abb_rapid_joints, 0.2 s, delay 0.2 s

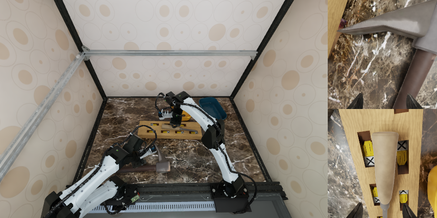R joints 37 139 142 -90 -3 -44, 371 -15 133, 0 7 -100, 99 -16 -1, 51. L joints -35 51 35 -51 3 35, 163 182 106, 31 -27 -91, -91 -36 -20, 54. Camera -127 72 886, 64 -2 -77, -2 -100 1
T_ROB_R: MoveAbsJ [37.1,139.0,141.7,-90.4,-3.0,-43.9], vmax, fine, tool0;
T_ROB_R: g_MoveTo 50.6;
T_ROB_L: MoveAbsJ [-35.0,50.8,35.4,-50.7,2.7,35.2], vmax, fine, tool0;
T_ROB_L: g_MoveTo 53.6;

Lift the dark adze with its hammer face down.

T_ROB_R: MoveAbsJ [37.1,138.1,141.5,-89.9,-2.9,-43.8], vmax, fine, tool0;
T_ROB_R: g_MoveTo 51.8;
T_ROB_L: MoveAbsJ [-42.9,59.9,38.1,-55.7,4.7,38.6], vmax, fine, tool0;
T_ROB_L: g_MoveTo 53.3;
